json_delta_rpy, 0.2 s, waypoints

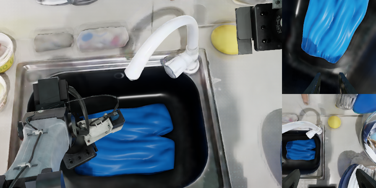R 273 -204 460, 48 -2 -88, -1 -100 1, 92. L 222 139 150, 20 -17 -96, -92 -36 -13, 33. Camera -74 39 971, 45 -4 -89, -10 -100 0

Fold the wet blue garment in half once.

{"left": {"position": {"x": -10.3, "y": -17.2, "z": -26.1}, "rotation": {"roll": -0.6, "pitch": 0.9, "yaw": -6.3}, "grip": 0.34}}
